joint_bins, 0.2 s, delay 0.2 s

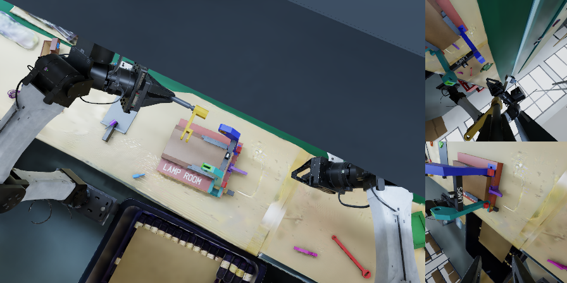R joints 23 107 105 -83 -38 8, 293 -147 215, -18 60 -78, 23 -75 -62, 35. L joints -13 78 89 -60 43 -99, 293 201 334, 33 -77 -56, 81 -8 58, 12. Camera 64 -26 1053, 24 12 -96, 45 -89 0

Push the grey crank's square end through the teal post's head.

150 118 124 150 157 120 123 128 128 127 129 129 128 0
